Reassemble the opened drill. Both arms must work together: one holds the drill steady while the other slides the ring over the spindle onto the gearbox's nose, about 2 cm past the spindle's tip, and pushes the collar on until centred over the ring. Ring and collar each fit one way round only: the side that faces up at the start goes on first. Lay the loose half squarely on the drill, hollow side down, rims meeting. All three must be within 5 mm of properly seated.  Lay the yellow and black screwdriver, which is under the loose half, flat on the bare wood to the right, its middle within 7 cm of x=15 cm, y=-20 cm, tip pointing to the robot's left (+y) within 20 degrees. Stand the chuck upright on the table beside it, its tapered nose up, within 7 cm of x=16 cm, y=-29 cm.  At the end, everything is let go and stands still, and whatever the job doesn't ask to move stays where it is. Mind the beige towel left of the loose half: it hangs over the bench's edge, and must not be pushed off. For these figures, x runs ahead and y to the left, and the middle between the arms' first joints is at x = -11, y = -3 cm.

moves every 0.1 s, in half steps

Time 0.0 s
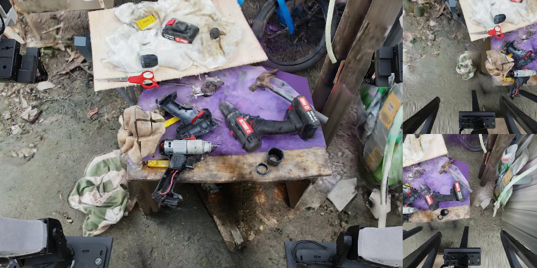C556 R589600347502588547600499498092 L412601350501589546600501496092

R482524496506504498466 L523522491501502502478
R464546492510508497466 L546542481504504502478
R433572479519514496484 L582564467508508501489
R420580472528522494500 L600570457513508501500
R416590467529530496500 L610580450513506498500
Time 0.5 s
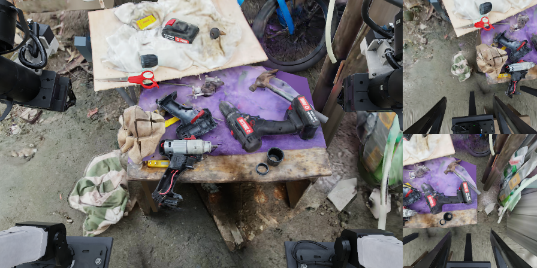C556 R574615345503582557600497500059 L428614345506588548599502483070

R426594470530538498500 L606584452513500498500
R434600477532544496500 L604588456510498497500
R439600480534546495500 L601586459512494499500
R443594482538548495500 L598588461512494499500
R445586486544548495500 L599590463513492498500
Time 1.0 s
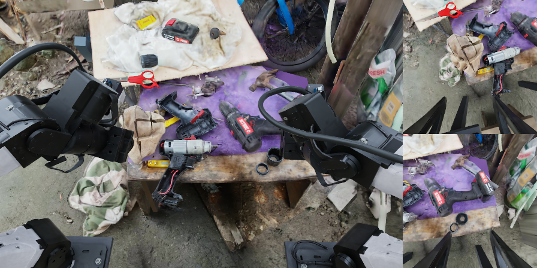C556 R552639339512572569599493489059 L455635334514585552595503470070

R445580488548548497500 L598590465516492498500
R441578491550546501500 L598590465514492499500
R450572499548540505500 L584590473513492498500
R460568507546534509500 L573590484513492498500
R485548513535526511500 L541568502510492497500
